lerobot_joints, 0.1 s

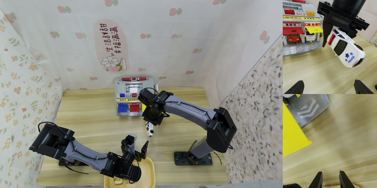R joints 50 87 66 -61 -4 77, 174 -77 105, 3 16 -99, -45 -88 -16, 27. L joints -107 89 35 5 -70 -61, 69 -21 114, 84 -49 -24, -45 -87 22, 80. Camera -163 -25 898, 55 -1 -84, -1 -100 0
{"right_j1.pos": 49.6, "right_j2.pos": 86.7, "right_j3.pos": 66.4, "right_j4.pos": -61.0, "right_j5.pos": -4.0, "right_j6.pos": 76.6, "right_grip.pos": 30, "left_j1.pos": -107.3, "left_j2.pos": 89.4, "left_j3.pos": 35.5, "left_j4.pos": 4.8, "left_j5.pos": -70.2, "left_j6.pos": -61.5, "left_grip.pos": 87}

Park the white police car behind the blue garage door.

{"right_j1.pos": 46.3, "right_j2.pos": 77.1, "right_j3.pos": 55.1, "right_j4.pos": -43.7, "right_j5.pos": -10.4, "right_j6.pos": 83.2, "right_grip.pos": 0, "left_j1.pos": -107.6, "left_j2.pos": 81.7, "left_j3.pos": 32.3, "left_j4.pos": 17.4, "left_j5.pos": -66.3, "left_j6.pos": -70.0, "left_grip.pos": 87}
